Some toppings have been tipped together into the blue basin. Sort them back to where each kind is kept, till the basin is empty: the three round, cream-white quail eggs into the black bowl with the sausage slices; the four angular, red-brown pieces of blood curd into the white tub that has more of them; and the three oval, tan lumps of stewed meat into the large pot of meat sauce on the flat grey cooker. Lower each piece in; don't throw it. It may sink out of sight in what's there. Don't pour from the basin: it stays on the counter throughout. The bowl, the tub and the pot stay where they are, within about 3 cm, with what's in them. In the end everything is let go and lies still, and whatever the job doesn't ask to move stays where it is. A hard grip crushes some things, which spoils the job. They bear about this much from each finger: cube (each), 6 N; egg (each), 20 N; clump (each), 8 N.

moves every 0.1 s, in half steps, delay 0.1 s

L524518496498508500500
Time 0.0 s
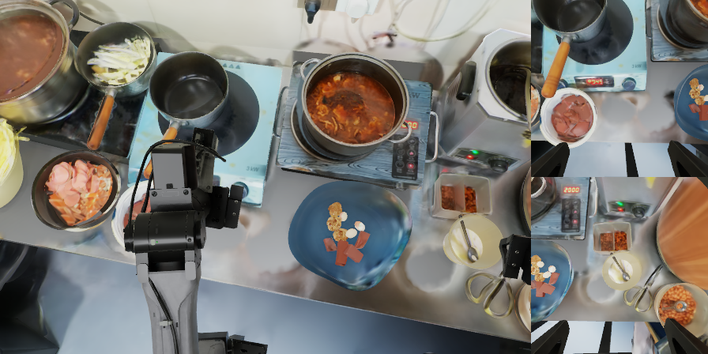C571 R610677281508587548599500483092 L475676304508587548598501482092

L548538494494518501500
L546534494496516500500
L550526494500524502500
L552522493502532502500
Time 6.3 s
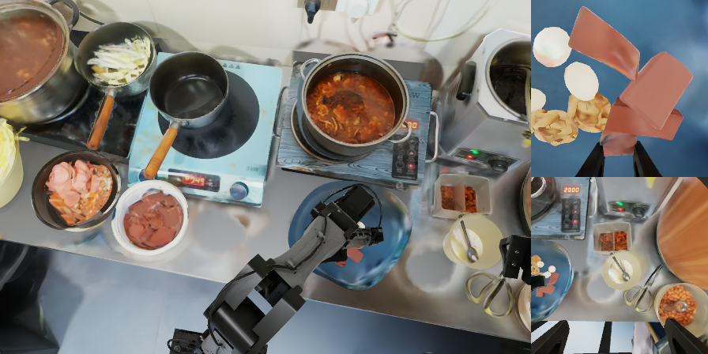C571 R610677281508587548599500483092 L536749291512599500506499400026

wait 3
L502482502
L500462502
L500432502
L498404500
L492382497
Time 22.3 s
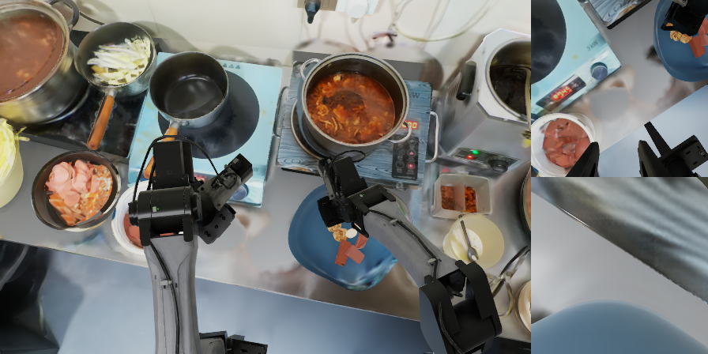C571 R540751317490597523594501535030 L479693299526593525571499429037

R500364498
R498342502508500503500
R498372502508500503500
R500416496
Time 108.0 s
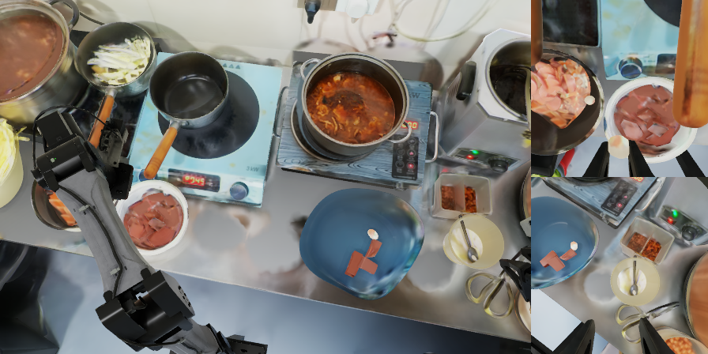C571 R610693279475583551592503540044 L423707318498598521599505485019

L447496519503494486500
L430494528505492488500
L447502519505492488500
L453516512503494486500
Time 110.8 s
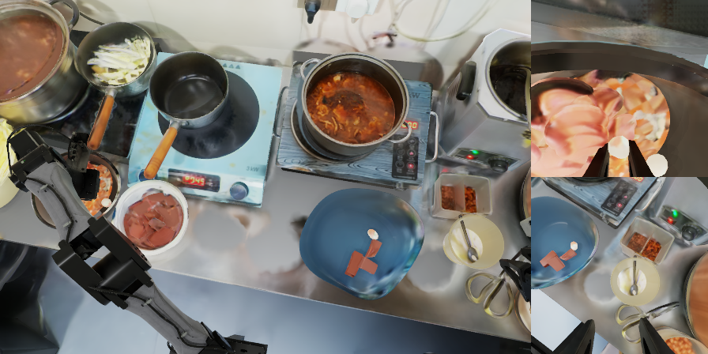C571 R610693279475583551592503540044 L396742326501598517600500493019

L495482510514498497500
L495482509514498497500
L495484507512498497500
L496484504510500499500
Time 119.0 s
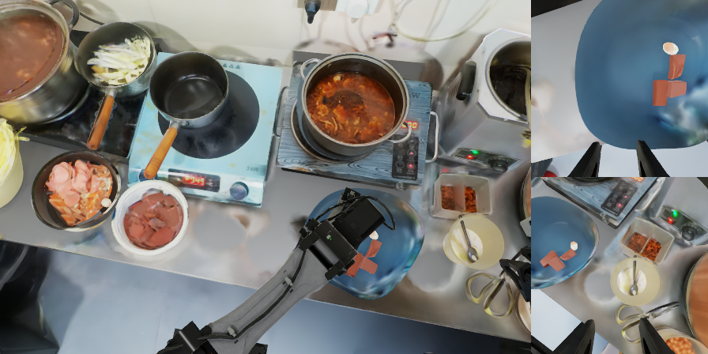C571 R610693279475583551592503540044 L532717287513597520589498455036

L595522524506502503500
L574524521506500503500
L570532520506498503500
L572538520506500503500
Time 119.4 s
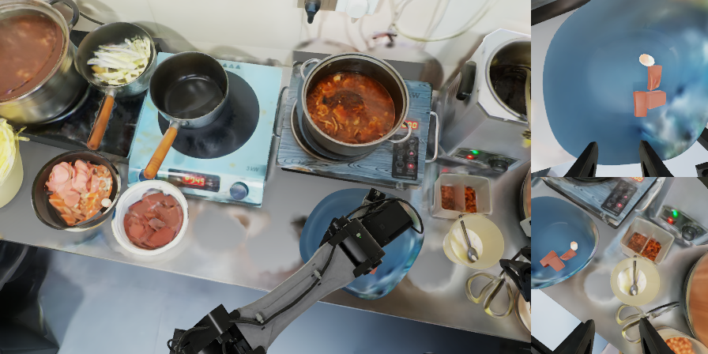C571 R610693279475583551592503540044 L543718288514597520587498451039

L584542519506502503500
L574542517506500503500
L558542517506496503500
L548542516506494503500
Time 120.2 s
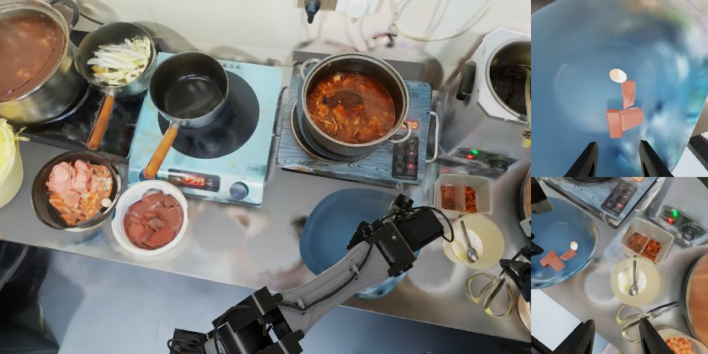C571 R610693279475583551592503540044 L558725287515597519585498447039

L530536515506494503500
L530536515506494503500
L530536515506494503500
L527534514506494503500
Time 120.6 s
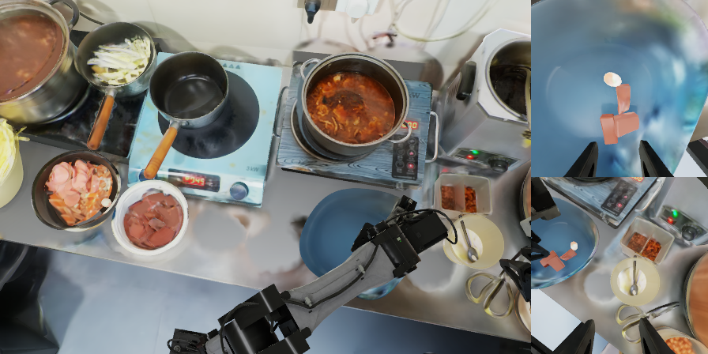C571 R610693279475583551592503540044 L560727287515597519585498447039

L523530514506494503500
L517526514504494504500
L516526517504494504500
L513526515505494506500
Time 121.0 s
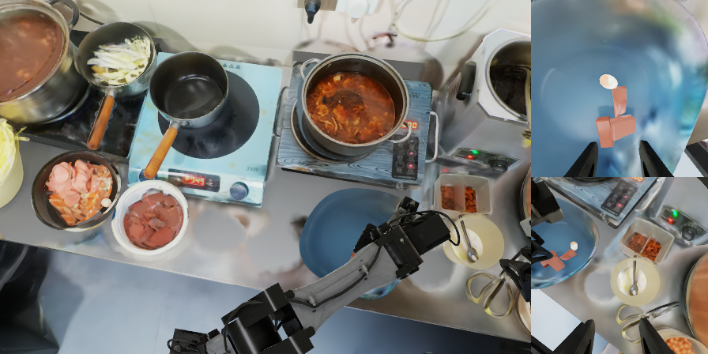C571 R610693279475583551592503540044 L562728287515597520585497448039

L509524511505496506500
L505514508
L504502504
L502498504
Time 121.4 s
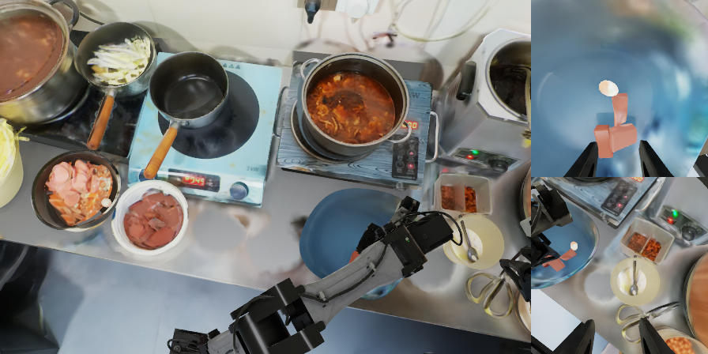C571 R610693279475583551592503540044 L563732289512597522586500449039

hold
hold
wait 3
L502528500498500500495
L502552502498500500495
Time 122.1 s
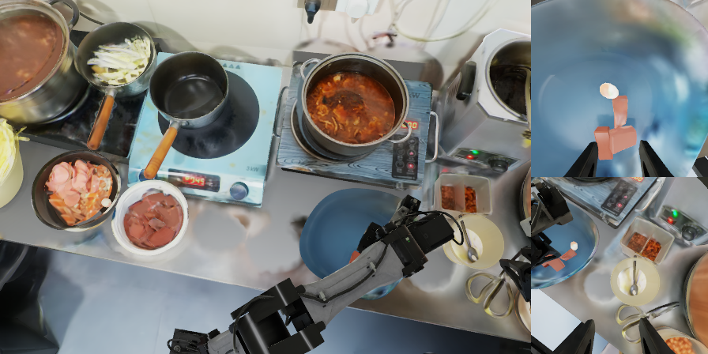C571 R610693279475583551592503540044 L563731289513597523586500450039

L502572504
L496586500
L496580500
L498568502
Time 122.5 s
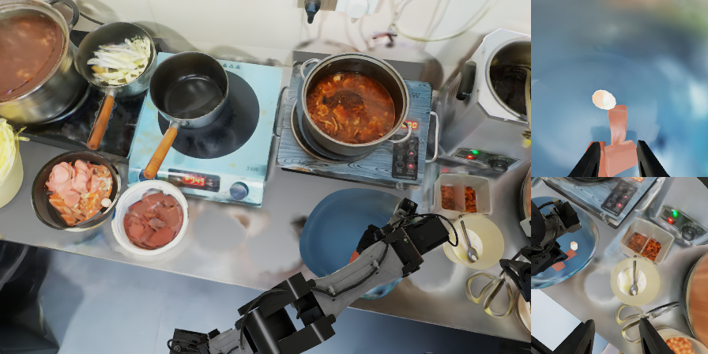C571 R610693279475583551592503540044 L564741290512597522586501450035

L498552504
L496544502
L494532501500500500495
L490524499498500500495
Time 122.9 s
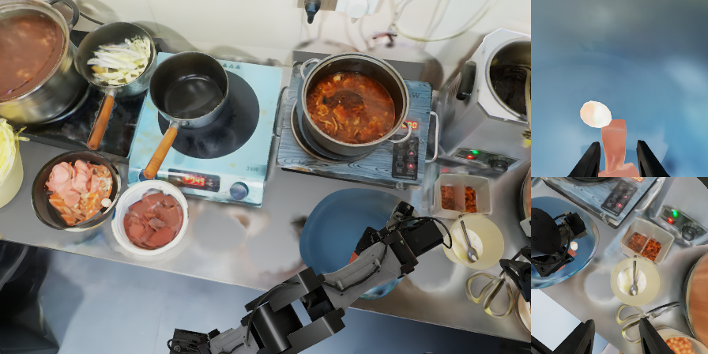C571 R610693279475583551592503540044 L565747290513596523586500450034

L488518497498500502495
L486518495498500502495
L484518495496500504495
L484518495496500504495
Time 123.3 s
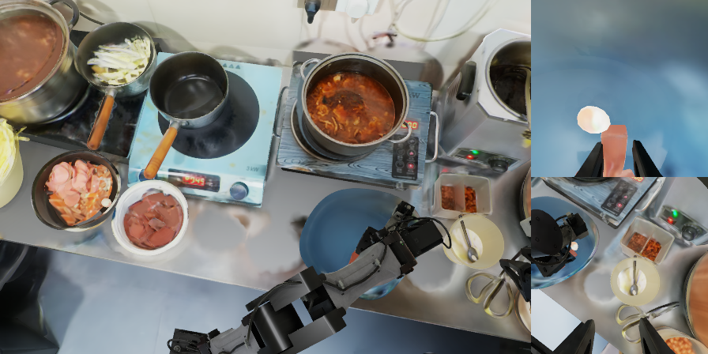C571 R610693279475583551592503540044 L566748291514596524586499450027

L486512495496500504495
L490508497498500502495
L494504499498500502495
L496502498498500500495
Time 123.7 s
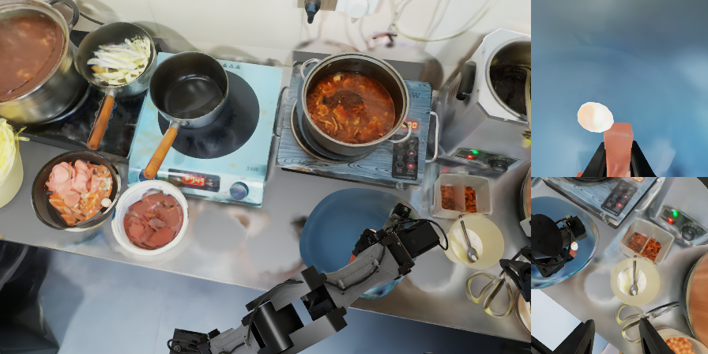C571 R610693279475583551592503540044 L564750290513597523586500450020

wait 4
L498482498
L498464496
L495434494
L497404494
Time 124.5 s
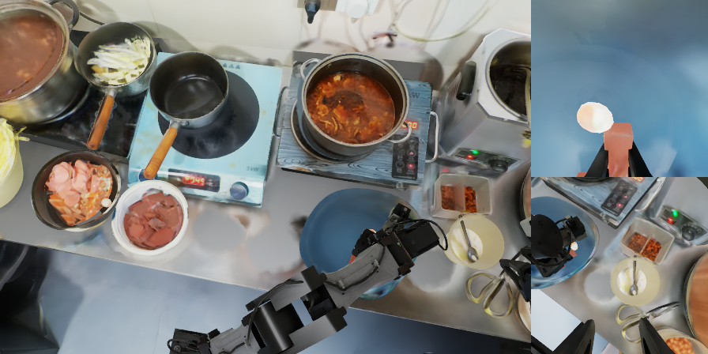C571 R610693279475583551592503540044 L564750290512597522586501450016

L499374494
L501352494503502494500
L499376492503502494500
L495414490
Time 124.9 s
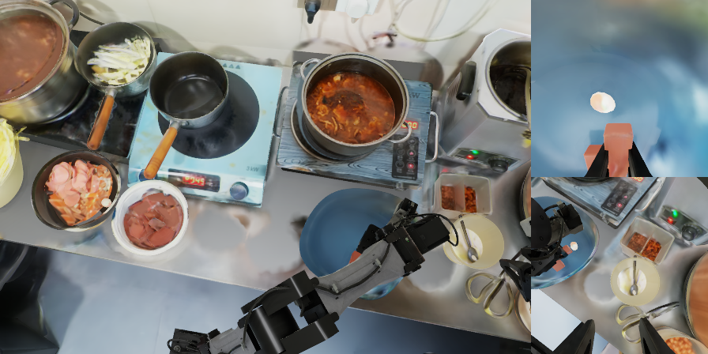C571 R610693279475583551592503540044 L565738290512597522586501450016

L489450489
L491464493
L498462496
L500462498
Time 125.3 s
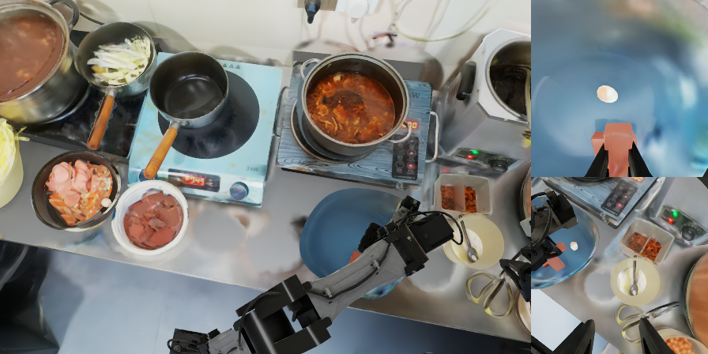C571 R610693279475583551592503540044 L564735289511597522586502450016

L504462500501500494500
L504466500503500494500
L504476500
L502492498
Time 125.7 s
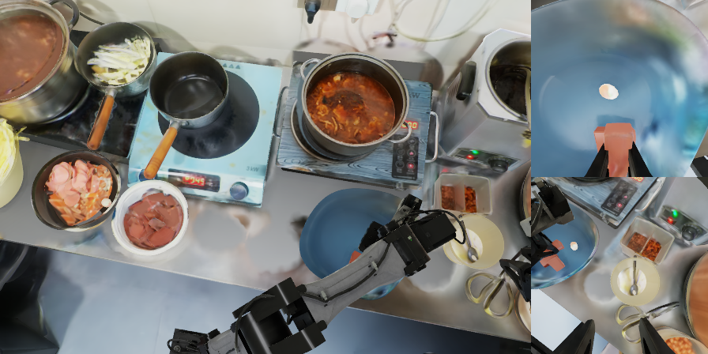C571 R610693279475583551592503540044 L564730289513597523586500450016

hold
L502506498
L502506500
L502506500
L502506500
L502506500
L502506500
L502506500
L502506500
L500506500
L470480499498492502500
L440456499498484502500
L414448500498476500500
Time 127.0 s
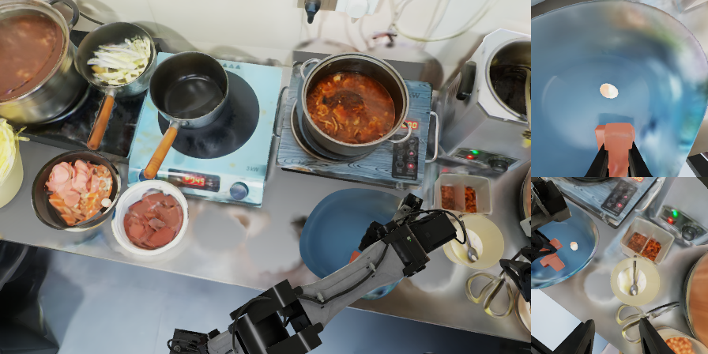C571 R610693279475583551592503540044 L563729289513597523587500450016

L396446499500470500500
L384460500500464502500
L410482500498470504500
L409494498499470506500
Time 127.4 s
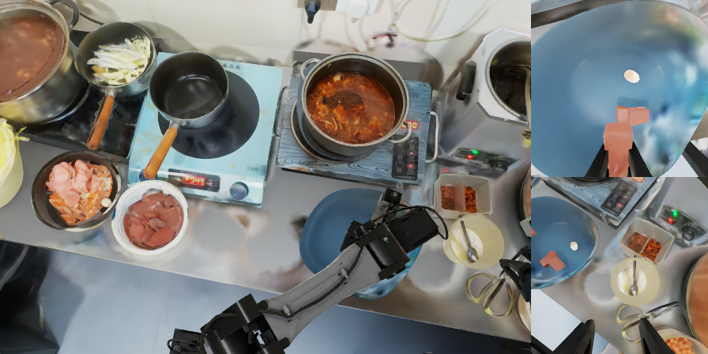C571 R610693279475583551592503540044 L551720289513596524592498460016

L403498499499468506500
L387496498501464506500
L408492502502470504500
L408492502502470504500
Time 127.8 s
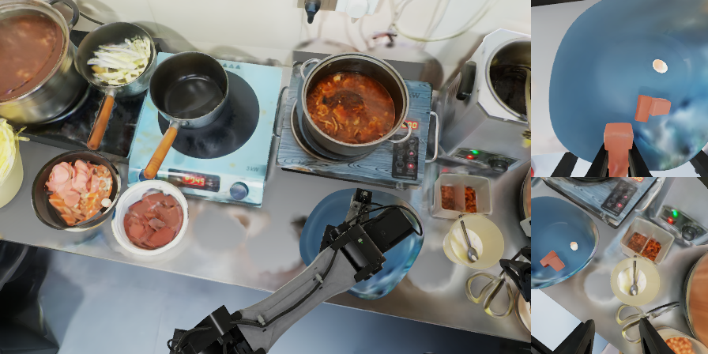C571 R610693279475583551592503540044 L539719288509597524596498472016

L404496501503468506500
L387500498501464508500
L407498498503470508500
L407498498503470506500
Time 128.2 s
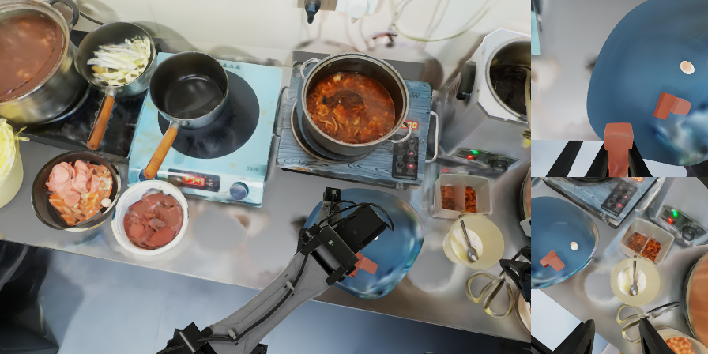C571 R610693279475583551592503540044 L528718288506597525599497485016

L403500499501468506500
L385502498499464508500
L407500496501472508500
L409502496501472508500
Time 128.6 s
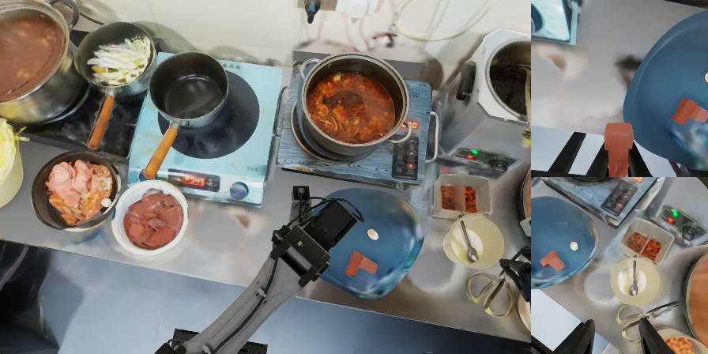C571 R610693279475583551592503540044 L515716288503597526600497500016

L405504496499472508500
L388504502499466508500
L409504498499474508500
L413504498497478508500
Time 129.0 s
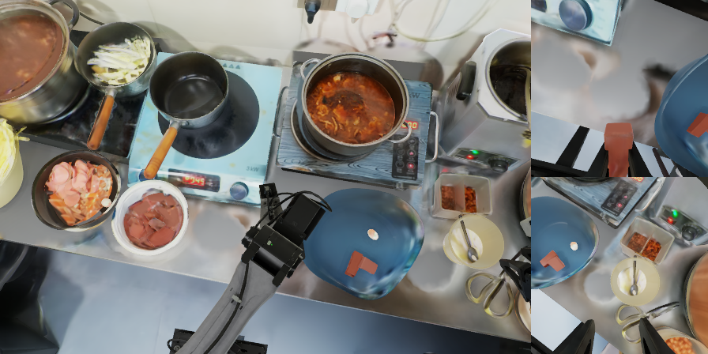C571 R610693279475583551592503540044 L503715290499596527599496516016

L410504500497478508500
L394504504495474509500
L417506495497480506500
L423506497494484505500
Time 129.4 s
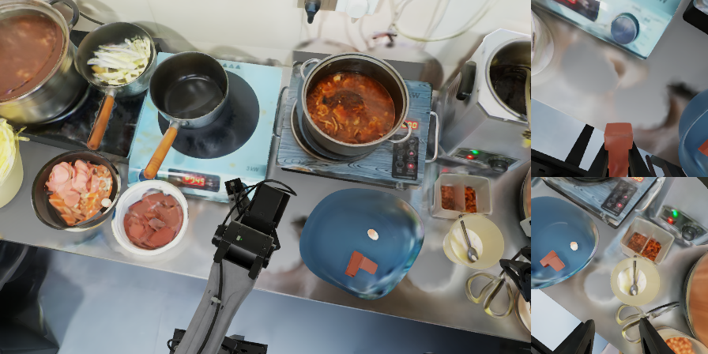C571 R610693279475583551592503540044 L490714293494596526595497530016

L420506501494482505500
L406504506494476503500
L430504504494484503500
L436502508496486500500
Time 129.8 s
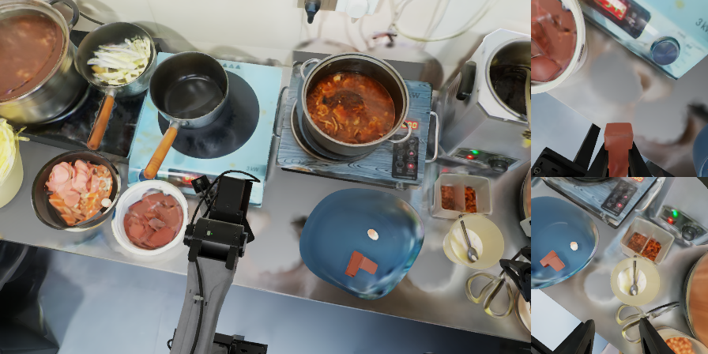C571 R610693279475583551592503540044 L476714294489596525590499543016

L433500514496484500500
L418498523496476498500
L438498520498484498500
L438502520498484498500
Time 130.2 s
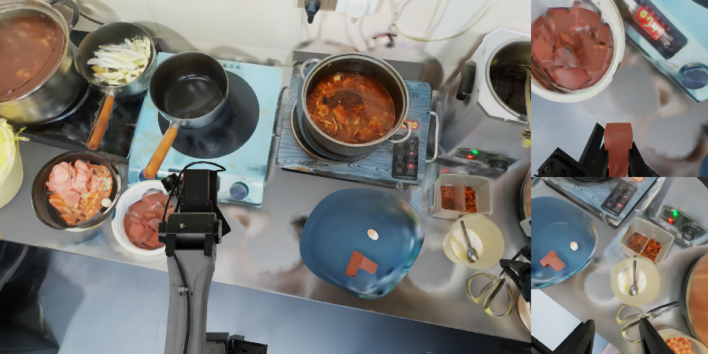C571 R610693279475583551592503540044 L464714296485597521584501554016

L434504520500482498500
L416502528500476498500
L434502526502482498500
L436510528504484500500
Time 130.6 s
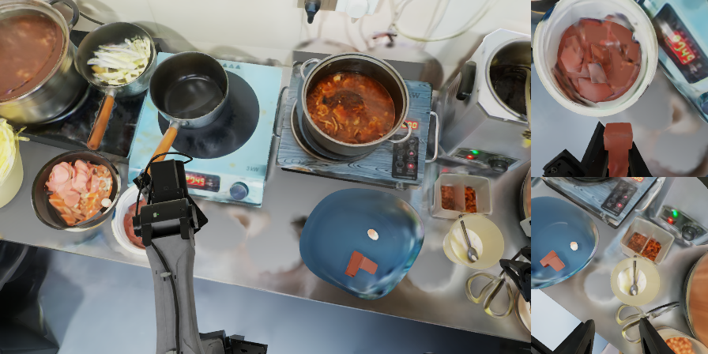C571 R610693279475583551592503540044 L453714298483597517576502565016

L430518528504482500500
L415524532504476500500
L431518532506482501500
L438530530508484501500
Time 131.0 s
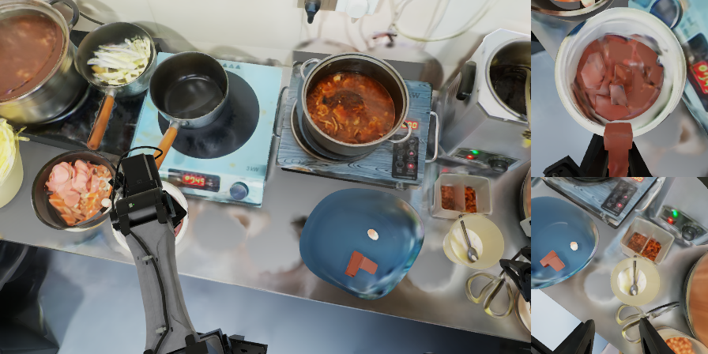C571 R610693279475583551592503540044 L443717300482598513568503573016

L444540525508484501500
L440550522506482501500
L445556515504482500500
L463546509504488500500
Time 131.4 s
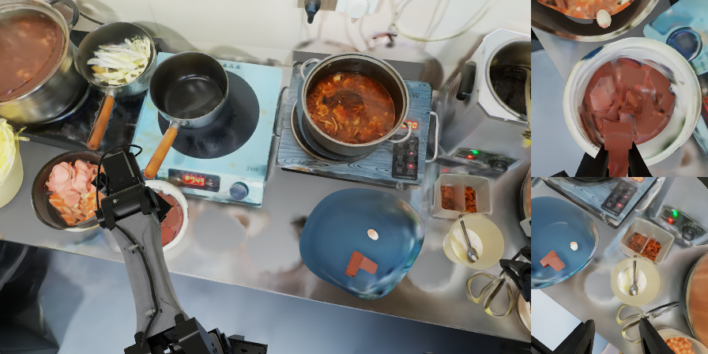C571 R610693279475583551592503540044 L435721302480597513562502579016

L473544508504492500500
L480542506504494500500
L482546504
L482546502
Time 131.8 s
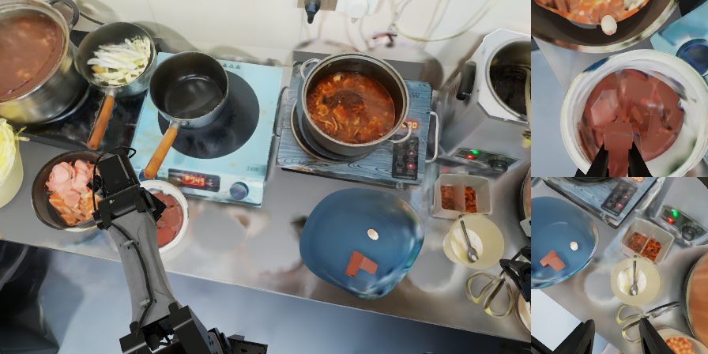C571 R610693279475583551592503540044 L432726303479597514560501580016

L482540504
L484538503
L486538501
L486538499
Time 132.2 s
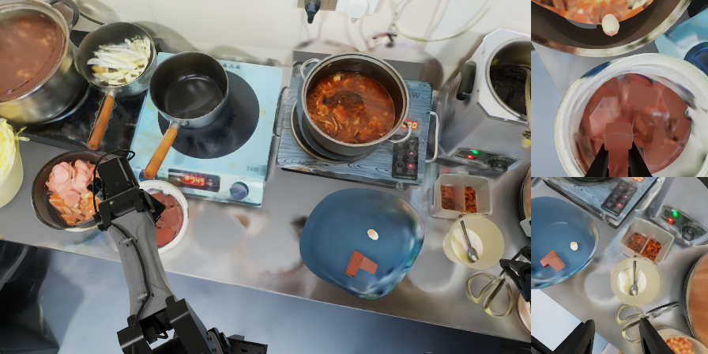C571 R610693279475583551592503540044 L431729304479597514559501581016

L486534499
L488528499
L492524499
L492522497
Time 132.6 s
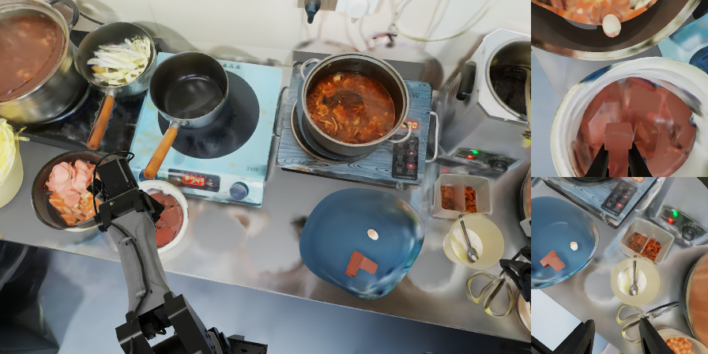C571 R610693279475583551592503540044 L430731304479597514558501581016

L494522497
L494522497
L496520496
L496512498
